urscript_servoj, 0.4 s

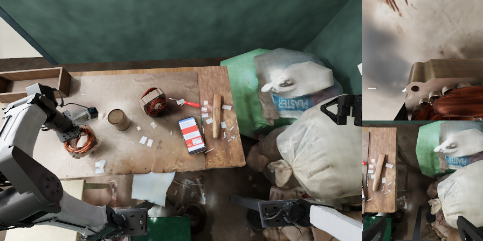R joints -12 77 98 -83 -7 -11, 280 -347 321, 48 2 -88, 2 -100 -2, 95. L joints 25 111 81 -57 -5 83, 329 480 69, 1 10 -99, -85 -52 -6, 31. Camera 113 78 727, 35 -2 -94, -5 -100 0
servoj([-0.2026, 1.3410, 1.7038, -1.4479, -0.1154, -0.1913]) # right
rq_move(0) # right
servoj([0.4365, 1.9433, 1.4188, -0.9977, -0.0856, 1.4496]) # left
rq_move(173) # left

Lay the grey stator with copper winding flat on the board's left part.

servoj([0.4448, 1.9417, 1.3998, -1.0622, 0.0022, 1.4770]) # left
rq_move(255) # left
